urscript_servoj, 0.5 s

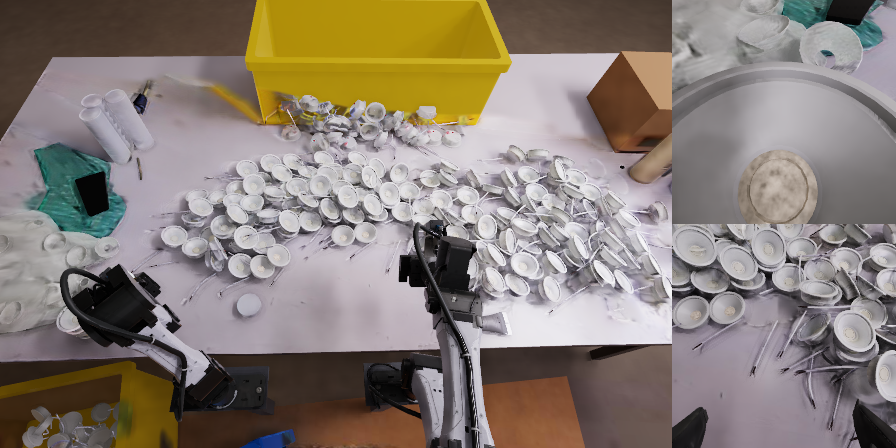R joints -10 47 41 -41 -6 -6, 255 -253 188, 70 -1 -71, -1 -100 0, 91. L joints 46 113 22 65 -5 -2, 266 525 26, 56 71 -43, 78 -62 0, 69. Camera -98 -26 950, 51 -3 -86, -3 -100 1
servoj([-0.1732, 0.8184, 0.7217, -0.7093, -0.1098, -0.1106]) # right
rq_move(3) # right
servoj([0.8025, 1.9661, 0.3804, 1.1337, -0.0815, -0.0398]) # left
rq_move(62) # left

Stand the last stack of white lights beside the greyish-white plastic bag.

rq_move(0) # right
servoj([0.8042, 1.9744, 0.3751, 1.1363, -0.0707, -0.0338]) # left
rq_move(0) # left
